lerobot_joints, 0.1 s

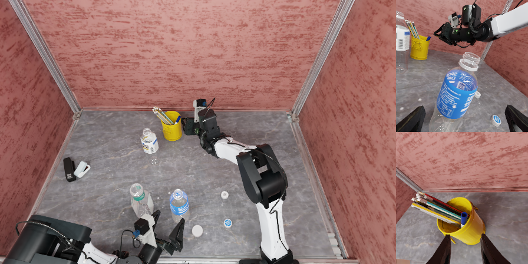R joints 25 122 82 19 -9 24, 540 -16 160, 77 54 -35, 38 -82 -42, 34. L joints -97 95 14 82 -74 -21, 124 24 159, 91 -41 -1, -38 -86 34, 91. Camera -121 -62 886, 63 0 -77, 1 -100 1
{"right_j1.pos": 25.0, "right_j2.pos": 121.8, "right_j3.pos": 82.0, "right_j4.pos": 19.0, "right_j5.pos": -9.3, "right_j6.pos": 24.5, "right_grip.pos": 37, "left_j1.pos": -96.8, "left_j2.pos": 95.2, "left_j3.pos": 13.5, "left_j4.pos": 82.1, "left_j5.pos": -73.8, "left_j6.pos": -20.8, "left_grip.pos": 100}

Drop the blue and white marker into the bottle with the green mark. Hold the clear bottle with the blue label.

{"right_j1.pos": 24.9, "right_j2.pos": 122.0, "right_j3.pos": 82.0, "right_j4.pos": 18.9, "right_j5.pos": -9.1, "right_j6.pos": 24.5, "right_grip.pos": 35, "left_j1.pos": -99.9, "left_j2.pos": 111.1, "left_j3.pos": 11.9, "left_j4.pos": 85.1, "left_j5.pos": -76.7, "left_j6.pos": -16.8, "left_grip.pos": 100}
